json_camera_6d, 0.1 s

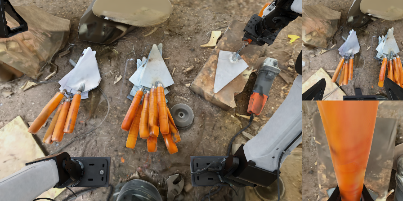R 370 -233 640, 0 4 100, 85 52 -2, 27. L -276 -131 295, 2 -17 99, 100 -1 -2, 95. Camera 667, 0 -29 -96
{"right": {"position": [0.370, -0.233, 0.640], "rotation": [0.519, -0.854, 0.030, 0.855, 0.518, -0.022], "gripper": 0.027}, "left": {"position": [-0.276, -0.131, 0.295], "rotation": [-0.018, -0.986, -0.168, 1.000, -0.014, -0.023], "gripper": 0.095}}

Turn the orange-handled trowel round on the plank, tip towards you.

{"right": {"position": [0.372, -0.235, 0.644], "rotation": [0.513, -0.858, 0.020, 0.858, 0.513, -0.014], "gripper": 0.062}, "left": {"position": [-0.276, -0.131, 0.295], "rotation": [-0.018, -0.986, -0.167, 1.000, -0.014, -0.023], "gripper": 0.095}}
